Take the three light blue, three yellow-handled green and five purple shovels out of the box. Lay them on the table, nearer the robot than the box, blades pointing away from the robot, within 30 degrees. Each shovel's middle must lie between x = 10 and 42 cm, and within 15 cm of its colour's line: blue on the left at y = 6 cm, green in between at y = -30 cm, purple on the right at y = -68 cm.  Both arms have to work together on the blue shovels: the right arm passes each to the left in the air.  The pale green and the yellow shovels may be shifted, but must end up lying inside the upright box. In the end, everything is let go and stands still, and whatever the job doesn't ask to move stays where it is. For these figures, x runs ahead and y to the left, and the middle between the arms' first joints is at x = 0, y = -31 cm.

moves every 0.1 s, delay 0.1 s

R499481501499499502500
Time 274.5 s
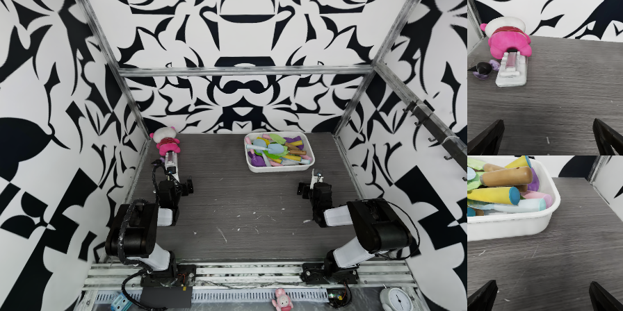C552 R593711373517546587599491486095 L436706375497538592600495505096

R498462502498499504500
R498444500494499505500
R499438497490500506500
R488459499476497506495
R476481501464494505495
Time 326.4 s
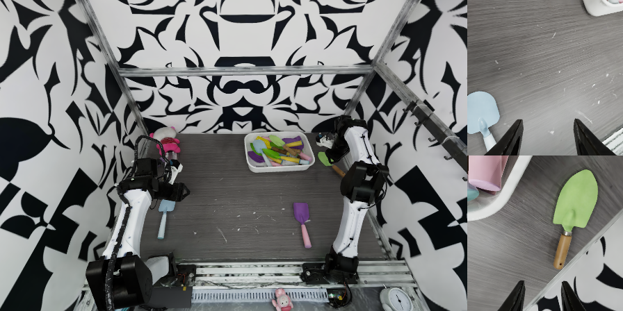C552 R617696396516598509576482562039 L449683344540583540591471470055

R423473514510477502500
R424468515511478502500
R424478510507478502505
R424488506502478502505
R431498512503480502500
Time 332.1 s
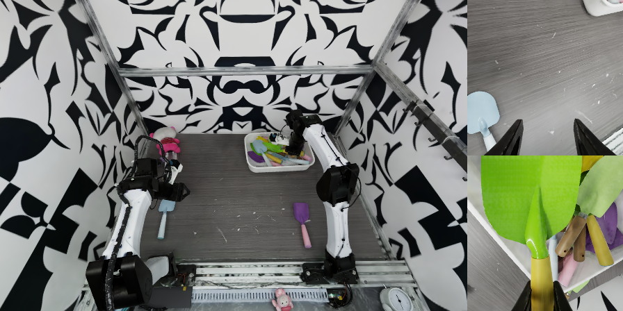C552 R568691400506597522538477590022 L449683344540583540591471470055

R482482454509503500490
R477482450511505502490
R476491445509508503490
R475501439505516504490
R475506436502523504490
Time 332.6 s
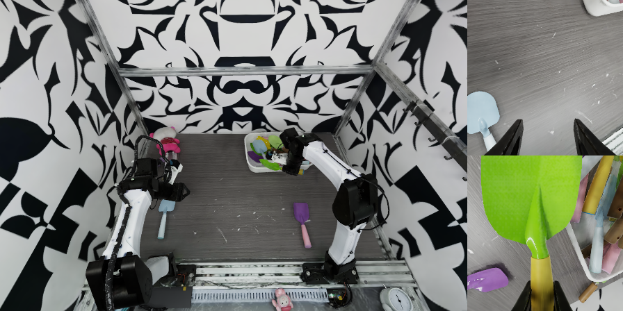C552 R562693374509597521539477589022 L449683344540583540591471470055

R474508436500534503490
R474509436500541502490
R474516438500548497490
R477523436499553493490
R479521438504555490490
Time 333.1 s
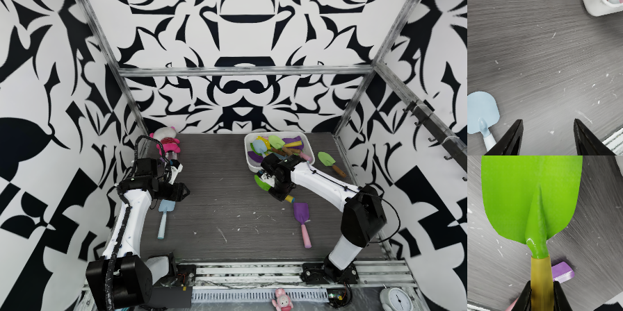C552 R549699348514598513568480571022 L449683344540583540591471470055

R481522438507556487490
R485522443511552486490
R489522449515548486490
R495526468514537490490
R499531484513527494490
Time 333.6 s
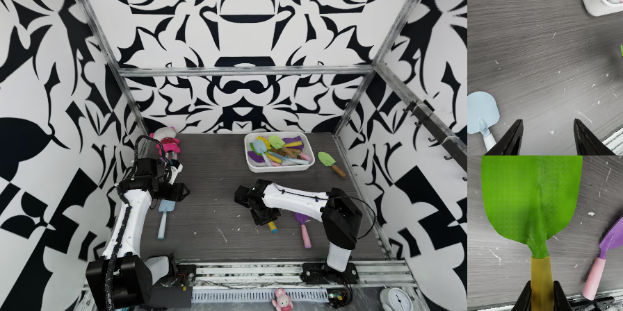C552 R536709324531595507592468525022 L449683344540583540591471470055

R504531497510517496490
R504530503508510498490
R504523505506505498490
R504517505505503498490
R504509505504501497518
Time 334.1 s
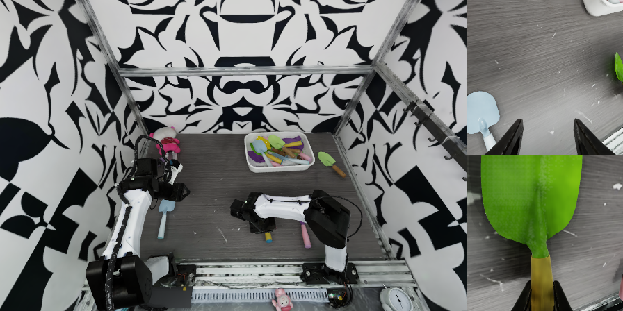C552 R536721321535594507594465506022 L449683344540583540591471470055

R505504504504501497518
R506502502503500496516
R508502501502500495500
R509501500501500495500
R509501500501500495500
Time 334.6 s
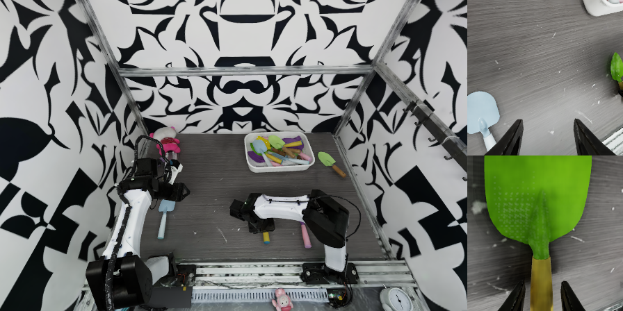C552 R535722322533594509594467504039 L449683344540583540591471470055

R503480500502500497500
R497458500503500499500
R495442498501497502500
R496433494500494504500
R510432504498495507500
R520435515496497509500
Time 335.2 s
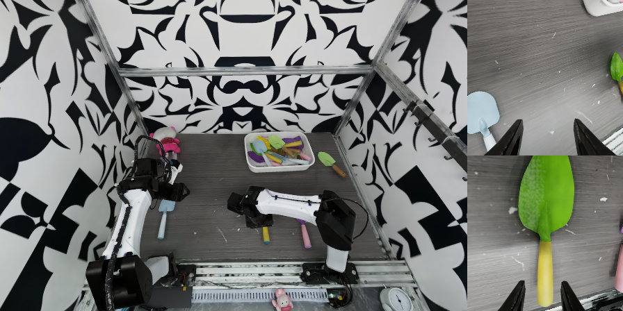C552 R530708323526596512596473505039 L449683344540583540591471470055

R527447539498501511500
R529457557502504512500
R529470564504503510506
R527478564504500509506
R524479565506498508506
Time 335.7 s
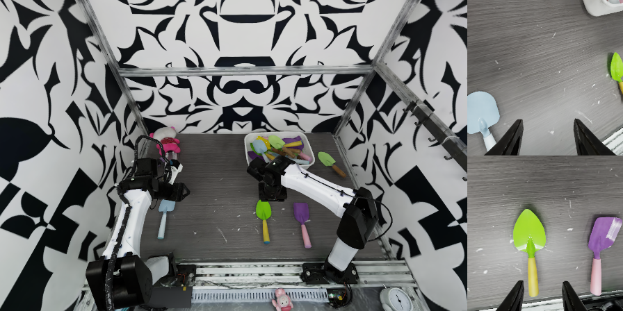C552 R540690344511599513599489495043 L449683344540583540591471470055

R522481568508496508500
R522481569510495506500
R522479570511493506500
R522475571514492505505
R522474572515491504505
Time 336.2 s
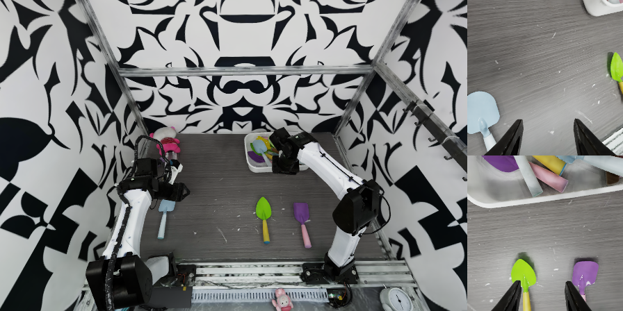C552 R552682371502597524600500492048 L449683344540583540591471470055

R521476568515490502505
R519477566515489500500
R516481557513489499500
R513482550512490499500
R507489528507493498500
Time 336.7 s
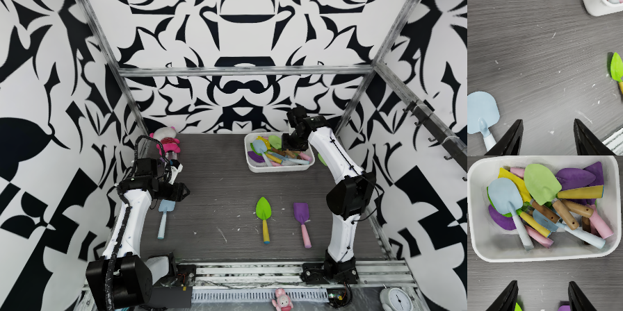C552 R562674397497591541600503500053 L449683344540583540591471470055

R502496511503496497500
R498499501501497497500
hold
hold
hold
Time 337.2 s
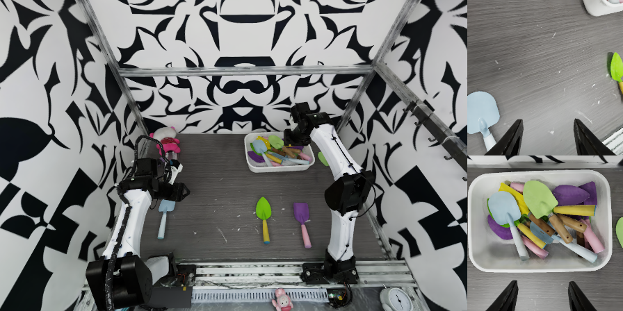C552 R564672402497590544600502503053 L449683344540583540591471470055

R489506505502496493500
R479513509502492487500
R465526511501487482500
R458535513500485479500
R457542510499483475493
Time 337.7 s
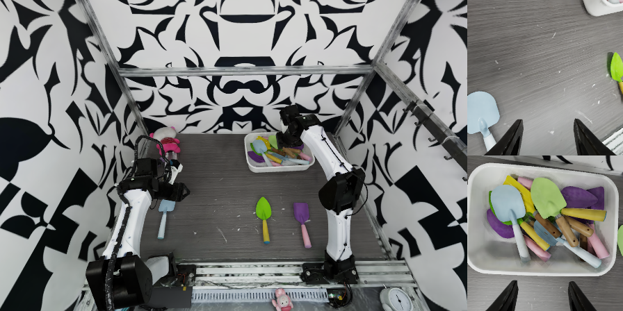C552 R556678402504590543599490514053 L449683344540583540591471470055

R458543509499483472493
R465542516502485475493
R472541524504488479500
R496542525502494485500
R514541526501499491500
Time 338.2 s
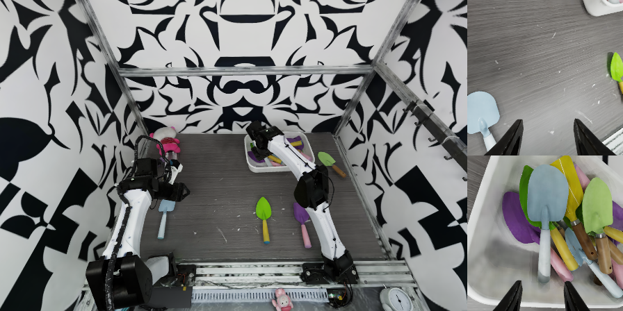C552 R537698405519588543586464537044 L449683344540583540591471470055

R516521517501502496500
R509503511503502500500
R502497506503501501500
R500497504
R500498502
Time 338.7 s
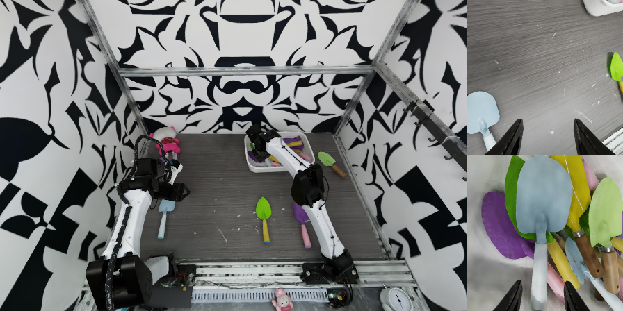C552 R540705410522587543584460537044 L449683344540583540591471470055

R501497501
R501497501
R501496501
R500496501
R501496501
R501496501
R501495501
R500495501
R501495501
R501495501
R502502509502503500500
R504510516502504500500
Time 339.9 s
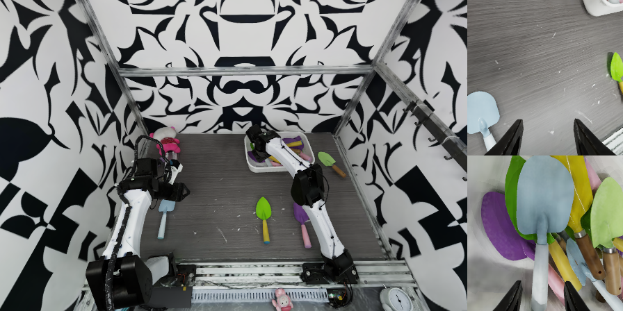C552 R540706410522587543584460537044 L449683344540583540591471470055

R504518523502503501500
R505529522501501500500
R509532518
R509527517500500501500
R505514514
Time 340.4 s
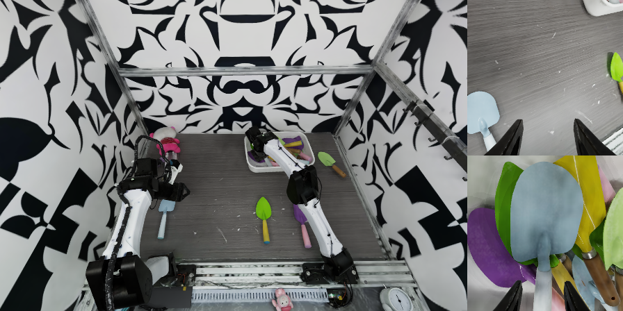C552 R540713416523587544584460536044 L449683344540583540591471470055

R501505511503500503500
R500500508502500503492
R500500505501500502492
R501500504500500502481
R502499504501500502485
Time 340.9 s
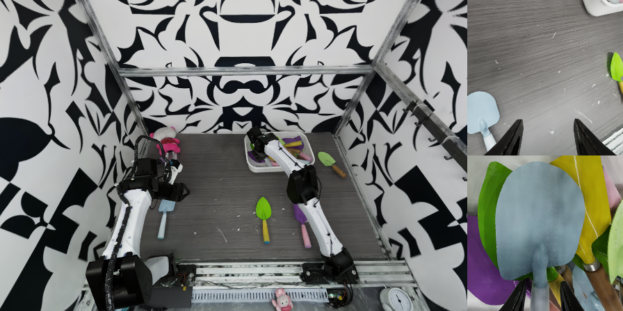C552 R541715419522586546584460535034 L449683344540583540591471470055

R502501503500500502471
R503502502500501502478
R503501502500501502485
R503501502500501502485
R503501502500501502485
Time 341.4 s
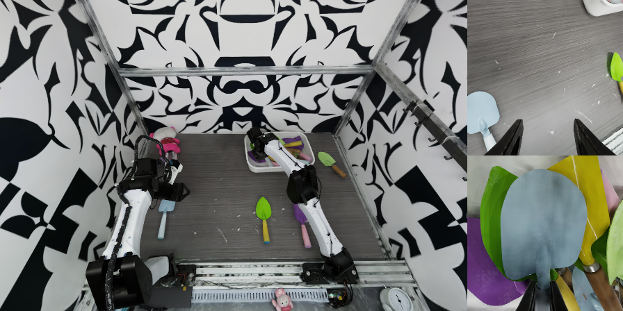C552 R540715419521586546584460536016 L449683344540583540591471470055

R512486500
R521471498500500503490
R526456486499500502490
R528441476498501501490
R523430467
R513428461
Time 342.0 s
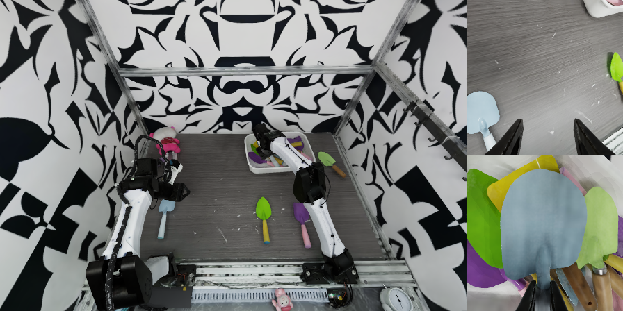C552 R547706417520587546585461535016 L449683344540583540591471470055

R508438460498500500490
R504446464499500501490
R504470480500501500490
R507489493500503498490
R507498499500503498490
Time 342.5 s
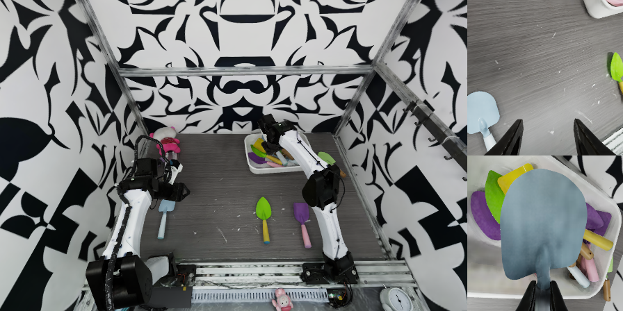C552 R549688407520587545584461537016 L449683344540583540591471470055

R506498501501503499490
R504497502502503500490
R504497503502503500490
R503497503502503500490
R503497503502503500490
R503497503502503500490
R503497503502503500490
R503497503502503500490
R503498503502502500490
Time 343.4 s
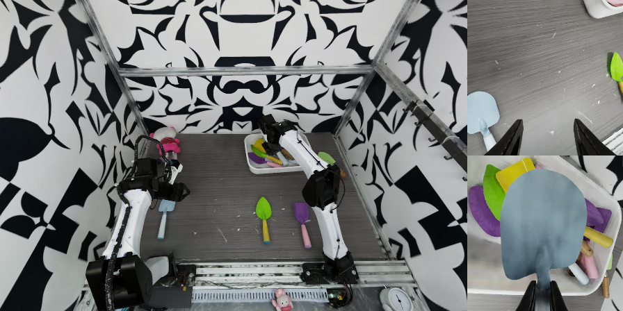C552 R550688405522587543584461537016 L449683344540583540591471470055

R502499502
R501500502
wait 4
R484493488503501511490
R468487475506502523490
R453482458506503536490 L506496490502491500500
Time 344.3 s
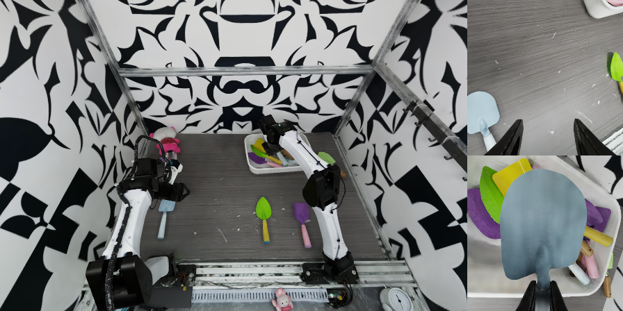C552 R550690404522588543586462535016 L449683344540583540591471470055

R437466453510503546490 L512492479504482500500
R426459452509503554490 L521487466507471493500
R422463450505503558490 L524483462509463485500
R421471448498501558490 L524484463508461473500
R421475445493498558490 L523485467506461464500
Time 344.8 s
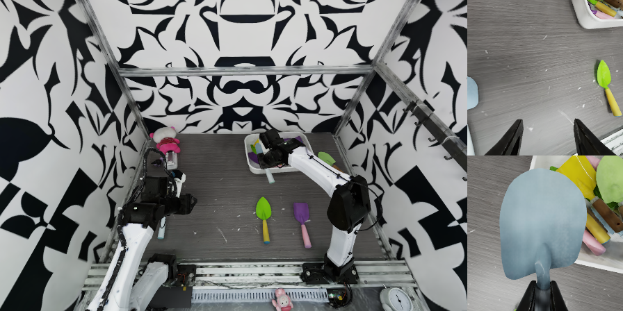C552 R532686382482588545596506528016 L459679331537575555593467483055

R420473443489495556490 L519485473502466456500
R421468441486492555490 L519485476499471451500
R421462439483488553490 L516484481494476449500
R423460437480484551490 L519483482491482448500
R426469437477481545490 L522485493487485450500
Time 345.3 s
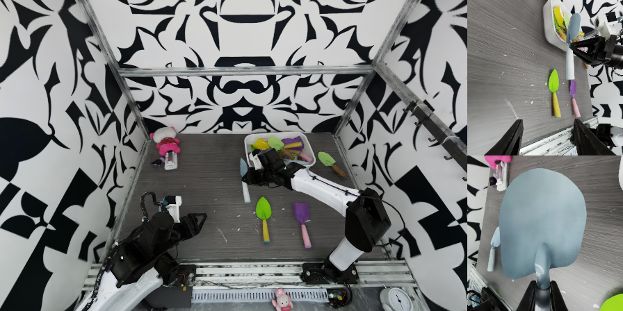C552 R508687359435571528576561521016 L472675314557550565565424500055

R430478438474479539490 L526488500485488452500
R440478444476478533490 L529497515488491468500
R449481449478478527490 L532502524492495481500
R469478468487485520490 L523494521497497489500
R484473486496491514490 L513486514501498491500
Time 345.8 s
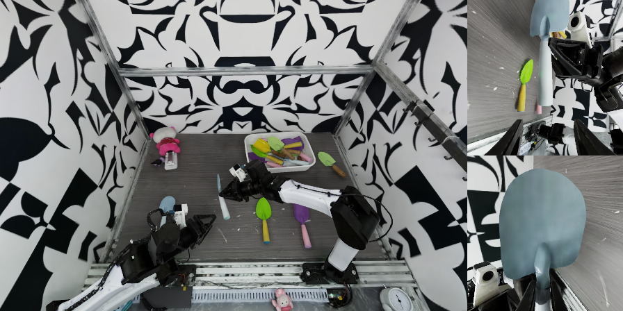C552 R485685340411546496546589507016 L482678314568538563534408519055

R493475494501494510490 L506479506504499490500
R496480495502495508490 L502482504504498492500
R496481495503495508490 L500486504503498494500
R496481495503495507490 L499488504503498495500
R497483494503494507490 L500489504503498496500
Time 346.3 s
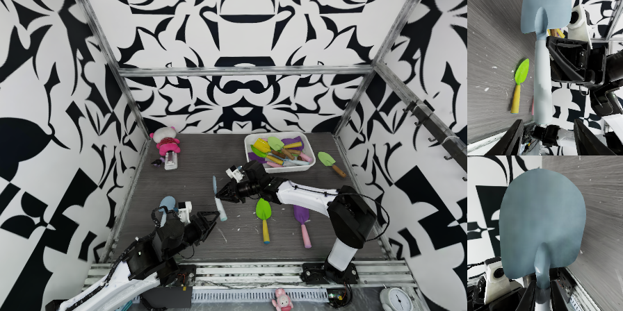C552 R483683339409542493541591504016 L485677315569535563530407520055

R497483494503494507490 L499489504503498496500
R497484494503494506490 L499490504503498496500
R497484495503495506490 L500490504503498496500
R497484495503495506490 L499490504503498496500
R497484495503495506490 L499490504503498496500
R497484495503495506490 L499490504502498496500
R497484495503495506490 L499491504502498496500
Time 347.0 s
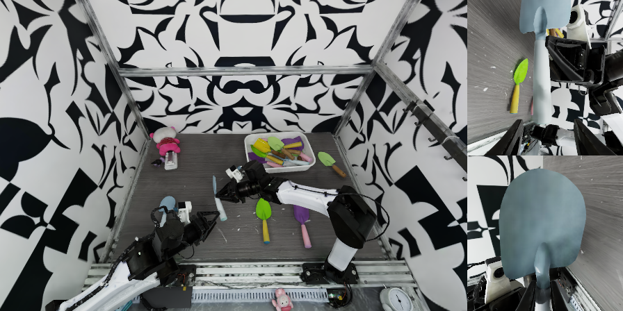C552 R483683339409541492541591505016 L485676315570535563529406520055

R498485495503495506490 L499491504502498497500
R498487497503496505490 L500491503503498497500
R499489498503498503490 L500491504503498497500
R500491499503499502490 L500491504503498497500
R500492500503499502490 L499491504503498497500
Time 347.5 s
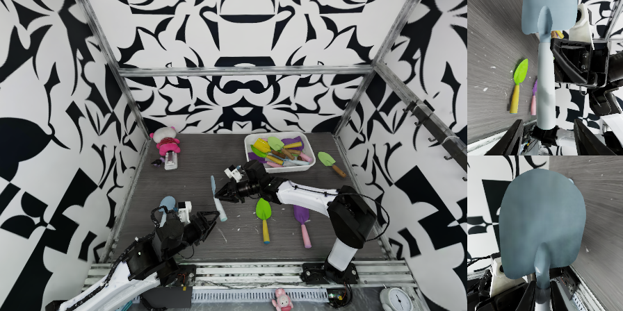C552 R482681337408538489537593506016 L485676315570535563529406520055

R500492500503499502490 L499491504503498497500
R500492500503499502490 L499491504502498497500
R500492500503499502490 L500491503502498497500
R500492500503499502490 L500491503503498497500
R500492500502499502490 L500491503503498497500
R500493500 L499491504503498497500
R500493500 L499491504502498497500
R500494501 L499491504502498497500
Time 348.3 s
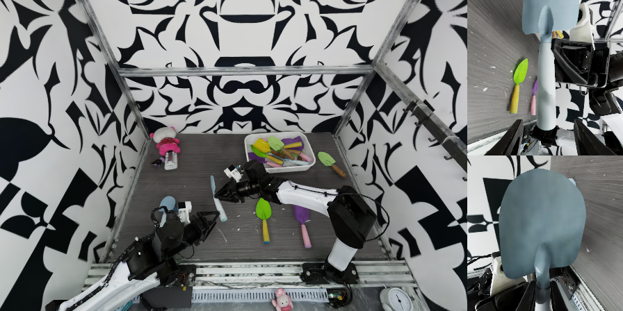C552 R482680337408537489537593507016 L485676315570535563529406520055

R500494501 L500491503503498497500
R500494501 L500491504503498497500
R501495501 L500491504502498497500
R501495501 L499491504502498497500
R501495500 L500491503502498497500
R501495500 L500491503503498497500
R501495501 L500491503503498497500
R501496501 L499491504503498497500
R501496501 L499491504502498497500
R501496501 L499491504502498497500
R501496501 L500491503503498497500
R501496501 L499491504503498497500
R501496501 L499491504502498497500
R500496501 L499491504502498497500
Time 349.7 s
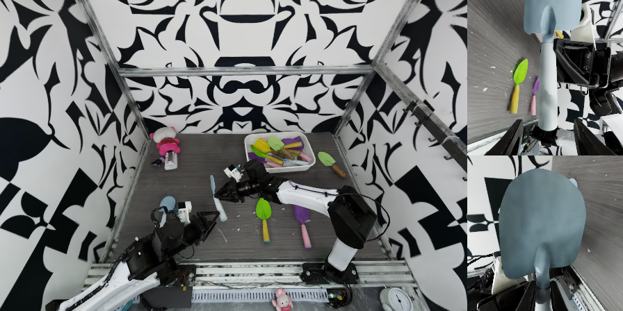C552 R482680337408537489536593508016 L485676315570535563529406520055

R500498500 L500491503503498497500
L499491504503498497500
L499491504502498497500
L499491504502498497500
L506498509503495497500
L512505516503492498500
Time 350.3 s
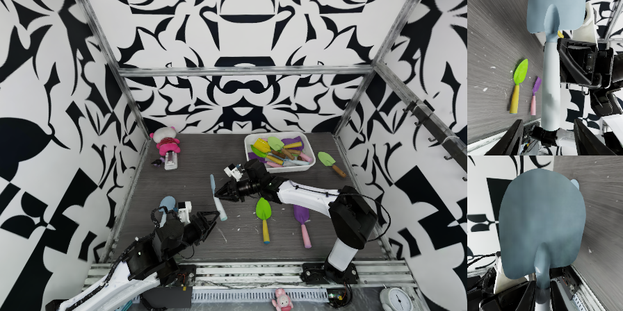C552 R482679337407536489535593508016 L485676315569535563529406520055

L515508521503491498500
L512506526503490498500
L513497522505494496500
L516493518505499495500
L511493512505500495500
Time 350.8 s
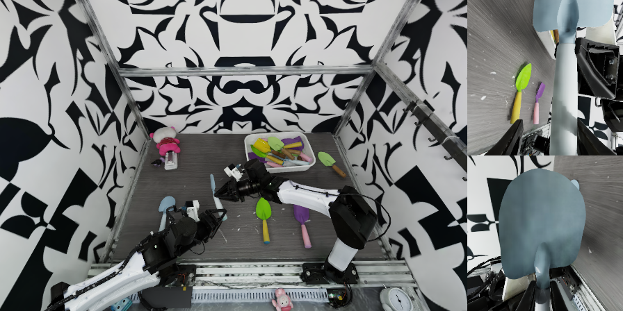C552 R482679337407536489535593508016 L491682320566537566531407522055

L507492508505500495500
L503491505504500496460
L501492504504500497460
L500494504503499498464
L497501503501499501478
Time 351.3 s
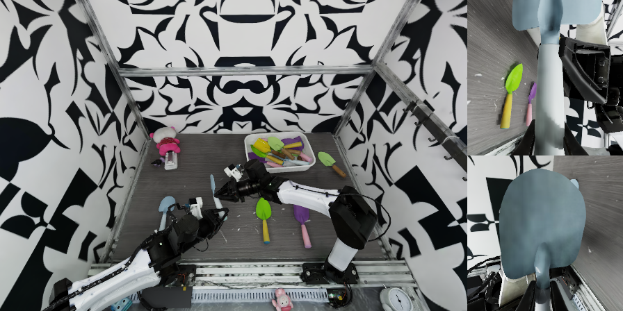C552 R482679337407536489536593508016 L494679322568532566526405518023

L497501503501499501478
L498501503501499501478
L497498504501498500490
L496495504501497499490
L496495504501497499490
L496495504501497499490
L496495503501497499490
L496495503501497499490
L496495503501497499490
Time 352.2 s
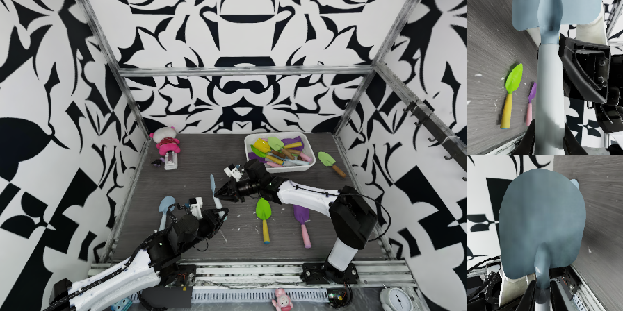C552 R482679337407536489536593508016 L494679322568532566526405518023

L497495504501497499490
L497495504501497499490
L497495504501497499490
L497495504501497499490
L497495504501497499490
L497496504501497499490
L497496503501497499490
L497496503
L497496503
L497496503
R501501500500500500522 L497496503
R501501500500500500522 L497496503
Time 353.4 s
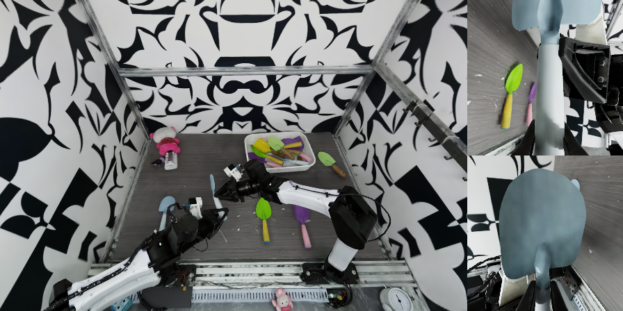C552 R482679337407536489535593509018 L494679322568532566527405518023

R501501500500500499518 L498496503
R500504499 L502496500
R500506497 L504496498501503499490
R500506497 L505496498501504499490
R516498496499499498500 L506496497501504499490
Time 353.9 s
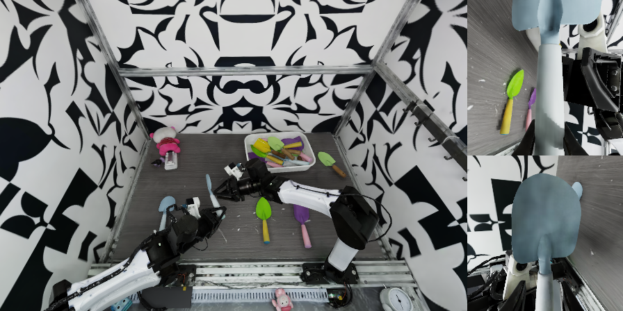C552 R482677338407534490533594510037 L491679324564532570526405520023

R532490494499498499500 L506495497501504499490
R549490506502504495500 L494490497504504507490
R555494517505510491500 L481485496506504515490
R557499534510517483500 L470495495507506527490
R558505546513522477500 L465513492505508538490
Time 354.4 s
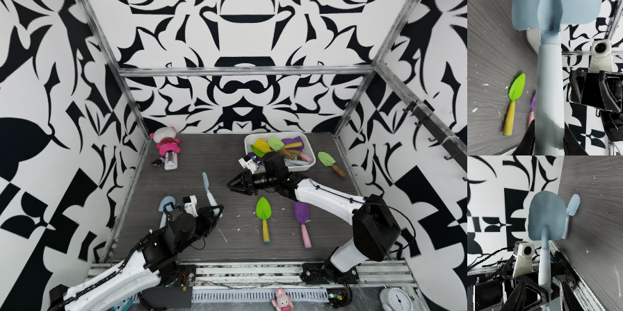C552 R497668343406533499533593514037 L487675324561533572531406518023

R561512554513524470507 L464543488498513550490
R564513556513524467507 L463562485492517557490
R566524556509521462506 L459565484489519557490
R569534554505519459500 L457560482486521555490
R570535553502516457505 L454553481483523550490
